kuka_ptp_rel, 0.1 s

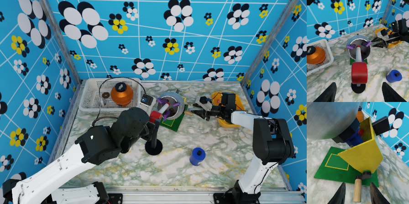R joints 2 107 61 4 -55 -50, 434 -155 121, 41 83 -38, 91 -34 22, 39. L joints -58 61 78 -50 -26 -16, 221 88 351, 77 -42 -49, -47 -88 1, 74. Camera -126 86 876, 62 -2 -78, -1 -100 2

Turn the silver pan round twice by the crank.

R: PTP_REL {A1 -0.02, A2 0.11, A3 -0.01, A4 -0.07, A5 0.21, A6 0.05}
R: GRIP(39.7)
L: GRIP(74.6)
